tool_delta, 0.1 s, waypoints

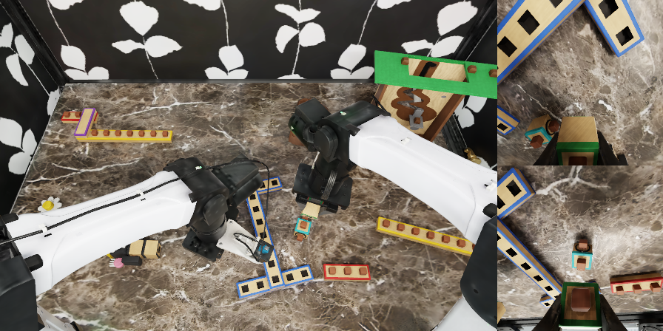R 123 601 274, -10 99 -8, 95 7 -30, 31. L -70 631 212, 0 100 3, -41 2 -91, 31. Camera 712, -1 85 53, 100 1 0

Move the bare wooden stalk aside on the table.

R514507492494502478469 L500500499501500501469
